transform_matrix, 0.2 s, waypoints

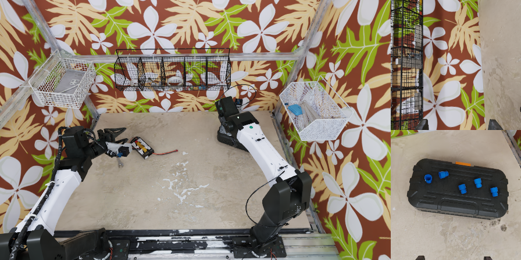R 411 -241 254, 62 -30 -73, -35 -93 9, 43. L 368 229 269, 76 -57 -31, -34 6 -94, 44. Camera -124 -64 874, 65 0 -76, -2 -100 -1
right matrix: 0.706 -0.348 0.617 0.411 -0.196 -0.933 -0.301 -0.241 0.680 0.092 -0.727 0.254; gripper: 0.043
left matrix: -0.552 -0.340 0.761 0.368 -0.820 0.057 -0.570 0.229 0.150 -0.939 -0.310 0.269; gripper: 0.044

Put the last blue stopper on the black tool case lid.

right matrix: 0.521 -0.565 0.640 0.372 -0.258 -0.819 -0.513 -0.267 0.814 0.102 -0.572 0.311; gripper: 0.044
left matrix: -0.553 -0.341 0.760 0.368 -0.820 0.058 -0.570 0.228 0.150 -0.938 -0.311 0.269
